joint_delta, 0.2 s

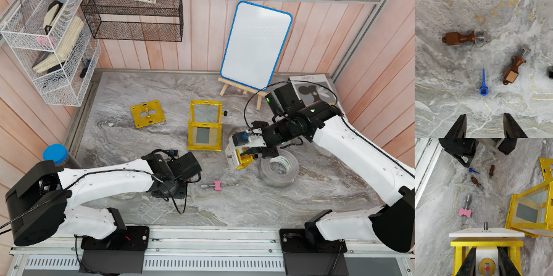R joints 31 76 68 -57 -30 -72, 213 -75 212, 4 62 -78, 94 25 25, 20. L joints -57 74 40 -47 -11 -55, 145 137 56, 23 -1 -97, -3 -100 1, 38. Camera -151 41 839, 54 -2 -84, 1 -100 2

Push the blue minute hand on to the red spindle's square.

R500500500500500500480 L508516481540503508498
